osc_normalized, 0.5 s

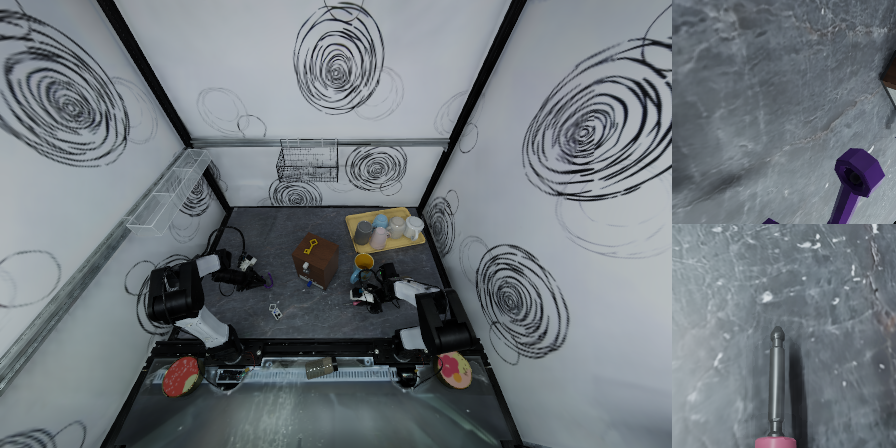R 171 -161 27, -1 71 -71, 100 3 2, 13. L 256 251 49, 11 -72 -69, 18 -66 72, 6. Camera -121 -57 892, 64 -1 -77, -1 -100 1

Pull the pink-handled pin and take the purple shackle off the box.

[0.004, 0.002, -0.106, 0.004, -0.014, 0.001, 1.00, 0.001, 0.039, -0.140, -0.009, 0.089, 0.048, 1.00]
